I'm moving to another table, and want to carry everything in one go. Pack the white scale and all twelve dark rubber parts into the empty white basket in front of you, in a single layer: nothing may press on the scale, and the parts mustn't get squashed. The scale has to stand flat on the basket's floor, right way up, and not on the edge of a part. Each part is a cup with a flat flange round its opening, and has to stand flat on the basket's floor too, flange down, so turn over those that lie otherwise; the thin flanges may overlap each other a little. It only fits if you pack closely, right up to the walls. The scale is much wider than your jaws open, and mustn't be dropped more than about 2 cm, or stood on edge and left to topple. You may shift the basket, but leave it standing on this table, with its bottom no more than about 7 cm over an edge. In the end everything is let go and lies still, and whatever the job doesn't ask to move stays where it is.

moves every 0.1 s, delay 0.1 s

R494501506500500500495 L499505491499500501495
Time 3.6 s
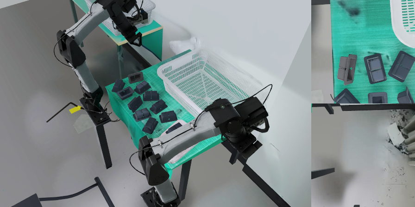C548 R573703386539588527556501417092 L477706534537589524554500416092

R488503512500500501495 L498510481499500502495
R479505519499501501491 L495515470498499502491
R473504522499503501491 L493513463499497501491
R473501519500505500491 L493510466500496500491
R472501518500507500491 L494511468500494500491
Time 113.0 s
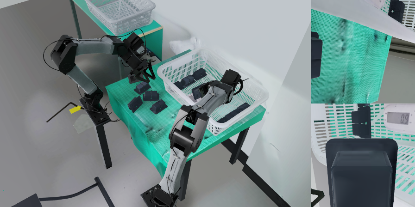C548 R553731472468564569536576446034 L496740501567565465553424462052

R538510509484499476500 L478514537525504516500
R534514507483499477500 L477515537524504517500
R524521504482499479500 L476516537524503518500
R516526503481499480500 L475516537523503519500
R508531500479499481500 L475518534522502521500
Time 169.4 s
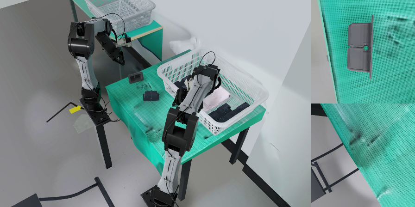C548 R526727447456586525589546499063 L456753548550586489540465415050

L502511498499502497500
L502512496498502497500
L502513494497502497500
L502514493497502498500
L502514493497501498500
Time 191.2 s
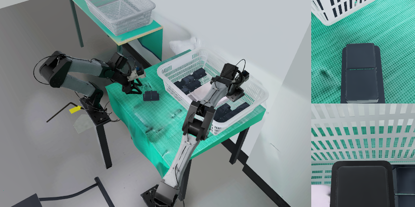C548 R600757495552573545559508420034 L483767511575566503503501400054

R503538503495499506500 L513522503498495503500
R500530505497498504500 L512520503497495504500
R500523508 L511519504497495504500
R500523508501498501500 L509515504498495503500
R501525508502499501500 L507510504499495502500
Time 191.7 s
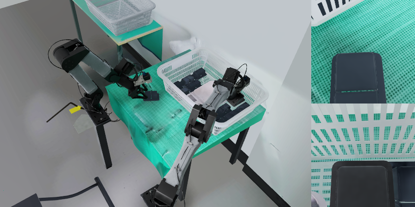C548 R603766496550576542559507419034 L490775511574568502503499400054

R499530506 L506507504500496502500
R496538502498499503500 L506507504500496502500
R496537502498498503500 L504505505500496502495
R495535499497498504500 L502502505500496501495
R495528499497499504500 L502499505500496500491
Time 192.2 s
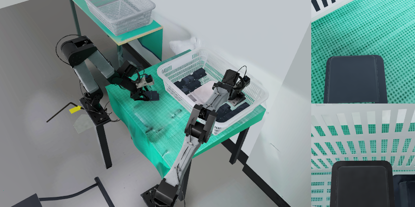C548 R604768498552572546559509420034 L492779511573569502504499400051

R495524499497499504500 L502498505500497500491
R495523500497499503500 L501499504500497501491
R496523499497499503500 L501500504500497501491
R496521499497499503500 L502499504500497501491
R497517499498499503500 L502499503500498500491
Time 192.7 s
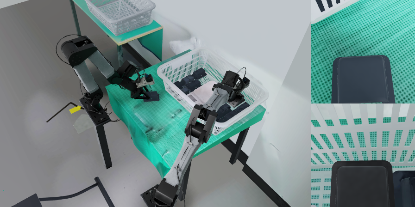C548 R604771498551573545559508420034 L492778511573569503505499400036

R498512500 L502499503500499500491
R499504500 L502499503501499500495
R500497501 L502499503501499500495
R500497501501500500514 L504489504503499497495
R500497501501500500513 L507480505505500493506
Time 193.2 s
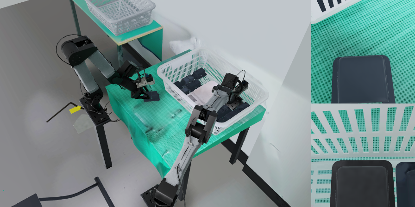C548 R603775498549575544560508420037 L492778511573569504506498400035

R500497501500500500507 L507465505505500493500
R501497500 L506454502504501493500
R502496501 L507455502504501493500
R502490502502500498500 L505453501503500493500
R502484503503500498500 L498455496501498496500
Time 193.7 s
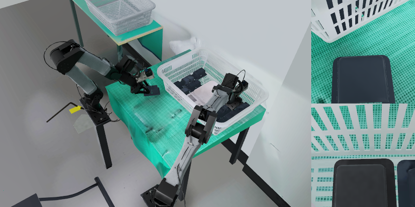C548 R602776498548576544560508420047 L492768513574567507508501400035

R502480502503500498500 L496449495501497496500
R501481502503500498500 L502457499503498494500
R502465503505500496500 L499450497502495495500
R502450504507500495500 L492444492500493498500
R497433498507500495500 L506431496500489496500
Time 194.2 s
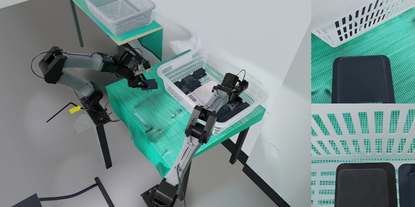C548 R603775498548575545560509420047 L489754509571569509513500401035

R492417494508500494500 L523426503501485494500
R494424494508501495500 L519453506500487497500
R488433489505501496500 L522478511499488499500
R479450482500501499500 L527495514498489501500
R472458476497500500500 L537492514498491500500
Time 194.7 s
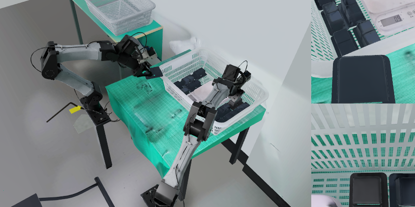C548 R601757496551571548560511421047 L496735509571569517524499403035

R478462484 L529488510500493497500
R478456484500501499500 L530487510500494497500
R476454479499502499500 L534489511500494497500
R472453474497502499500 L542489513500493497500
R479456482 L530492509500495498500
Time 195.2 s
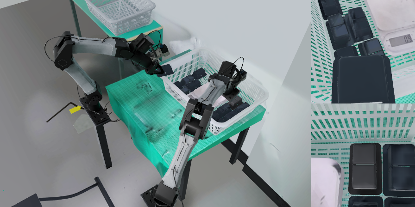C548 R592750488547577543561507421047 L510735513567571522533498406035

R480455481501502498533 L530491510500495498500
R477458476499502499533 L535489511500494497500
R473458472497502500516 L543489513500494497500
R479460481 L531492509500495497500
R479458482501502498500 L531491510500495497500
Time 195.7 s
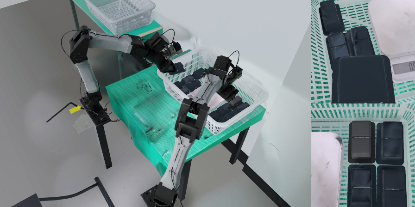C548 R583740481545581539562504421079 L524735517564572526540497408035

R477461477499502498500 L535490510500494497500
R474458473498503499500 L543491512500494498500
R480461480501502498500 L529495509500495499500
R485462484503502497500 L528499510499495500500
R487464484502502497500 L531500512499494500500
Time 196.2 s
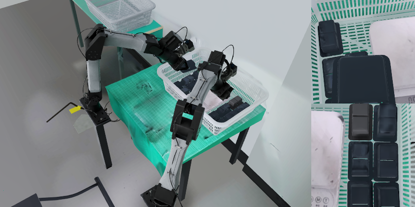C548 R575732475542584534562501421079 L538735521563572530546496412035

R485466481501503498500 L540502515499494499500
R488467487503502497500 L527503511500495499500
R493467493505502496500 L523509512500495500500
R497469494505502496500 L524512515499495499500
R498471494505502496500 L529518519499494500500
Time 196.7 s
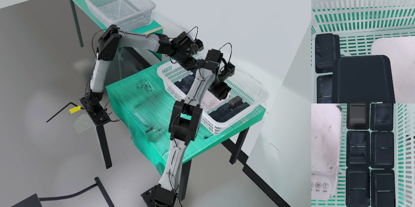C548 R571730471541586531562499421079 L551739526560573533553495415035

R498473495505502496500 L520516515499495500500
R498474495505502496500 L517518516500495500500
R498477496504502496500 L516516520500495498500
R498484497503501497500 L518516523500495498500
R499494498 L514517523500496499500
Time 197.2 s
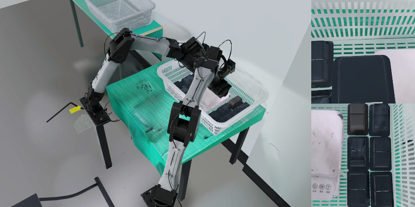C548 R571723470545583534560500420079 L559748529557575535557495418035

R500502499 L509509519501497499500
R500505500 L507505517501498498500
R500505500 L507502516501498497500
R500505500 L506504516501499497500
R500505500 L504506515
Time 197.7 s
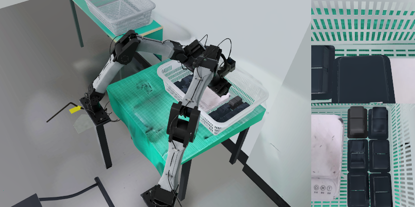C548 R571721470546582535560501420079 L562754533556575536559495420035

R500505500 L504507514
R500504500 L503507513
R500503500 L504507512
R500502500 L504506512
L504503510
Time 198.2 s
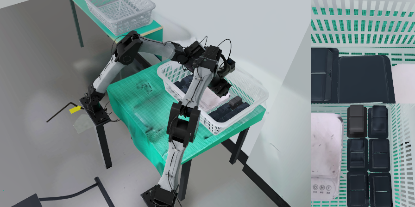C548 R571722470545582534560500420079 L563758536555575537561494421035

L503500508
L503498507
L503497507
L503498507
L503498507
L502498506
